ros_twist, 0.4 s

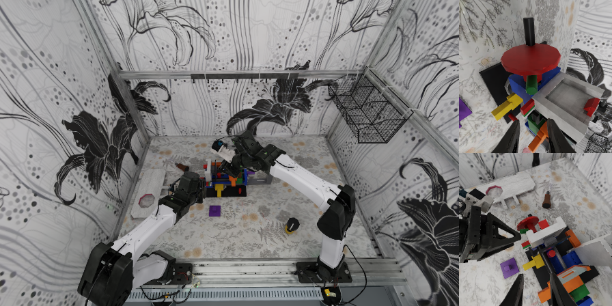R 335 85 255, 32 64 -70, 90 -44 0, 31. L 316 177 145, 72 -24 -65, 66 -4 75, 28. Camera -129 58 895, 64 0 -77, -1 -100 -1

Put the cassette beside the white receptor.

right_twist: {linear: {x: 0.000, y: 0.000, z: 0.000}, angular: {x: 0.00, y: 0.00, z: 0.00}}
right_gripper: {position: 0.031}
left_twist: {linear: {x: -0.061, y: -0.043, z: -0.051}, angular: {x: 0.54, y: -0.01, z: -0.37}}
left_gripper: {position: 0.029}
